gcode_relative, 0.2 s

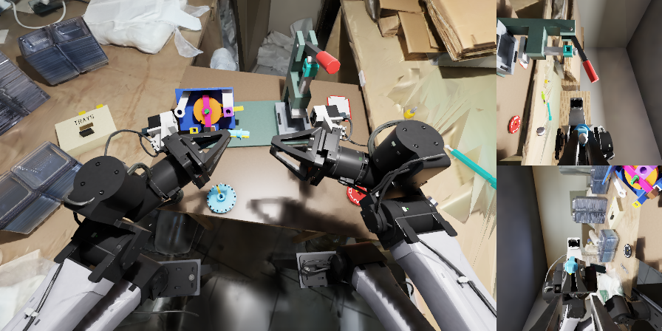R 213 -58 272, 38 93 -4, -4 -3 -100, 29. L 233 39 276, 62 -79 1, 1 3 100, 7. Camera 32 10 599, 41 -4 -91, -6 -100 1

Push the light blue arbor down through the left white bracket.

T1 G91 G1 X-0.3 Y0.3 Z-0.1 A0.0 B0.0 C0.0 S30.7
T2 G91 G1 X0.0 Y0.0 Z0.0 A0.0 B0.0 C0.0 S0.0
